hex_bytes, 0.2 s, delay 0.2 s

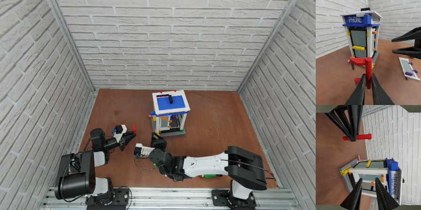R -15 722 365, -29 24 93, 13 -95 29, 27. L -128 758 398, 85 13 50, 51 0 -86, 11. Camera 897, 1 78 62, 100 -1 0

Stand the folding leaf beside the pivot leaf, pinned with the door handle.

7DA76E80794F7B88F5AF4800800800800800800FFF
